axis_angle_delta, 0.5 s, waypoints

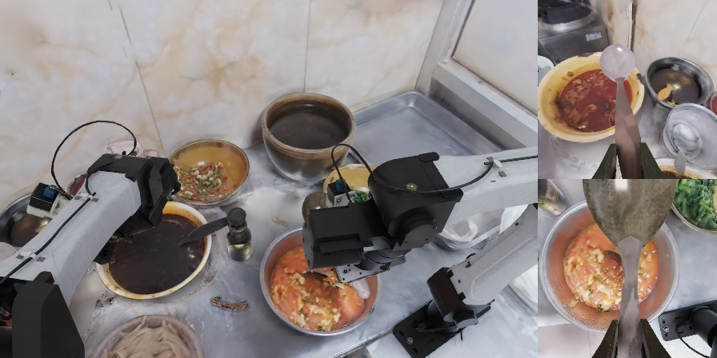R 125 -184 172, 32 -11 -94, -21 -98 4, 21. L 399 209 170, 46 72 -52, 85 -53 2, 21. Camera -74 84 710, 58 -34 -74, -50 -87 0

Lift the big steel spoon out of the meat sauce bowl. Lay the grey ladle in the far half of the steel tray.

right position: 0.5 0.2 1.3; rotation: 0.46 -0.89 -0.06 3.0; gripper: 0.0
left position: 0.1 -0.6 0.7; rotation: 0.22 -0.68 -0.70 1.6; gripper: 0.0
